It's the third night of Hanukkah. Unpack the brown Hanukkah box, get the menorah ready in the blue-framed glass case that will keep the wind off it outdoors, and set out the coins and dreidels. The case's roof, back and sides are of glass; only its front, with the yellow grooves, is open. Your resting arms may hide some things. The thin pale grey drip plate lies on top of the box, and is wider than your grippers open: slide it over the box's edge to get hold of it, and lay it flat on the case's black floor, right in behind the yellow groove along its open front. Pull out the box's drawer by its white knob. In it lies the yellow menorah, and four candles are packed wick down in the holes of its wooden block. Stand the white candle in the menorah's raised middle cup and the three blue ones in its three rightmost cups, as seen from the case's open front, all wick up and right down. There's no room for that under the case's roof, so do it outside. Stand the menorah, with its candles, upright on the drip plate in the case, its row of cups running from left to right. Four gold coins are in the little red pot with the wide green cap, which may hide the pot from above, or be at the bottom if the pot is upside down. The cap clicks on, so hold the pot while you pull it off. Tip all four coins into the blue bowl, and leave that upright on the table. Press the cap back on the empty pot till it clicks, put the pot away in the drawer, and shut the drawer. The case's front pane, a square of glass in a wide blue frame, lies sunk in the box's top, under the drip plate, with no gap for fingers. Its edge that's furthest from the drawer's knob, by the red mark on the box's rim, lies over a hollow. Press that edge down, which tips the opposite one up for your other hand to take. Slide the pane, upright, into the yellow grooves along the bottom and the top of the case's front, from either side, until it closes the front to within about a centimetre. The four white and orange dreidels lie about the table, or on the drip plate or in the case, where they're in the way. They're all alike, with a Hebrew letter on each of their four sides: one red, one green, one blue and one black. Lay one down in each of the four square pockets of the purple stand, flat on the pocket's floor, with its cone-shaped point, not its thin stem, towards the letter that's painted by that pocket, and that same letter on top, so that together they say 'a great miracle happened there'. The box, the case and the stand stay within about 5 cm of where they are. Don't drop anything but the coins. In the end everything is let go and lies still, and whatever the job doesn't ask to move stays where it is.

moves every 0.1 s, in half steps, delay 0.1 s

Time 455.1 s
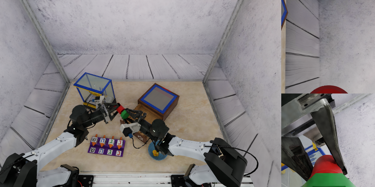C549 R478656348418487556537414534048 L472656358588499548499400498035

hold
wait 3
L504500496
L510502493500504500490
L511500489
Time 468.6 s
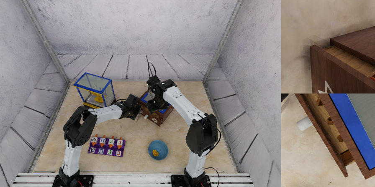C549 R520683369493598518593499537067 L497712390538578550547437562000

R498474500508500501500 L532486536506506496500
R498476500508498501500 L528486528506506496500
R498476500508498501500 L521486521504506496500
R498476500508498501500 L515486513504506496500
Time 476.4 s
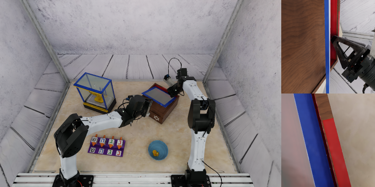C549 R548699417469585542580499561000 L514680384556541572526409532035

R504536468482504497500 L500492500
R506544466480504495500 L500492500
R506548462476504496500 L500492500
R506548462476504496500 L500492500
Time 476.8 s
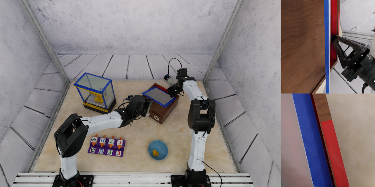C549 R548700418469585543580498561000 L514679384556541572526409532035

R508548461476504496500 L500492500
R506548462476504496500 L500492498
R506548462476504496500 L500492498
R506548462476504496500 L500492500
R508548461476504496500 L498494500
R506548462476504496500 L500494500
R506546462478504495500 L500494500
R506546462478504495500 L500494498
R506546462478504495500 L500494500
R506546462476504496500 L500494500
R508546461476504496500 L500494500
R506546462476504496500 L500494500
R506546462476504496500 L500494500
R506546462476504496500 L500494500
R508546461476504496500 L500496498
R506546462476504496500
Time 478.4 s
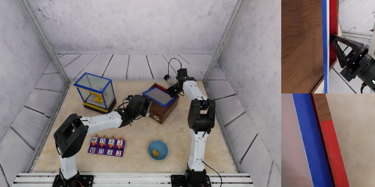C549 R548700418469585543580498561000 L514679384556541572526409532035

R506546462476504496500
R506546462476504496500
R508546461476504496500
R506546462476504496500
R506546462476504496500 L505506508
R506546462476504496500 L511510515
R508546461476504496500 L517514521
R508546461476504496500 L524518527
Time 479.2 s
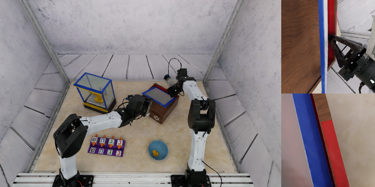C549 R548700418469585543580498561000 L515677384556539573525408531035

R506546462476504496500 L528530528
R506546462476504496500 L526544528
R506546462476504496500 L524546531
R506546462476504496500 L524542532
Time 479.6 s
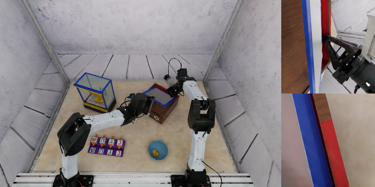C549 R548700418469585543580498561000 L518678387557539573524408530035

R506546462476504496500 L524538532
R506546462476504496500 L524538532
R506546462476504496500 L520538523
R506546462476504496500 L515536517
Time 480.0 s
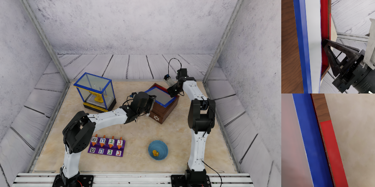C549 R548700418470585543580498560000 L520679390556539573524408531035

R505548460476502496500 L513536515
R505546460476502496500 L513536513
R503548460476502496500 L513536515
R505548460476502496500 L513536515
R505548460476502496500 L513536515
R505546460476502496500 L513536515
R505548460476504496500 L513534515
R505548460476504496500 L513534515
R503548460476502496500 L513536515
R505546460476502496500 L513534515
R503548460476502496500 L513534515
R505546460476502496500 L500524496
R505548460476502496500 L487514479
R505546460476502496500 L473504462
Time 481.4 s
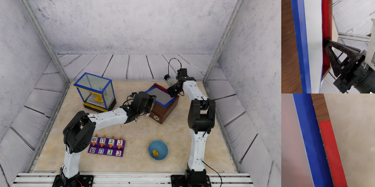C549 R548700418470585543580498560000 L519680390556540573525408531035

R505548460476504496500 L463488448
R505546460476504496500 L476472464
R503548460476502496500 L491476481
R503546460476502496500 L503498492
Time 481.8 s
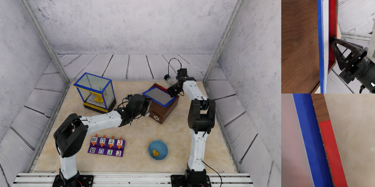C549 R548700418470585543580498560000 L513676384556539573524408531035

R505546460476502496500 L506520494
R505546460476502496500 L506522494
R503546460476502496500 L506522496
R505548460476502496500 L506520496
R505548460476502496500 L506520496
R505546460476502496500 L506520496
R503548460476504496500 L506520496
R503548460476504496500 L506520496
R505548460476502496500 L506520496
R505546460476502496500 L506518496
R505548460476502496500 L504516498
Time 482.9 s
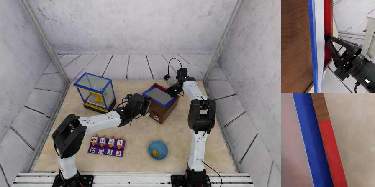C549 R548700418470585543580498560000 L514677384556540573525408531035

R505546460476502496500 L502514502
R503548460476502496500 L502514502
R505546460476504496500 L500514502
R505546460476504496500 L500514502
R503546460476502496500 L500514502
R505548460476502496500 L502512504
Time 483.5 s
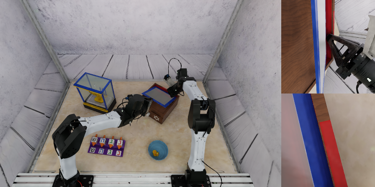C549 R548700418470585543580498560000 L514677383556540572525408531035

R505548460476502496500 L502510504
R505546460476502496500 L502510504
R505546460476502496500 L502510504
R505546460476502496500 L502512504
R503546460476504496500 L502510504
R503546460476504496500 L502508504
R504542462476502496500 L500506502
R504536464478502497500 L500504502
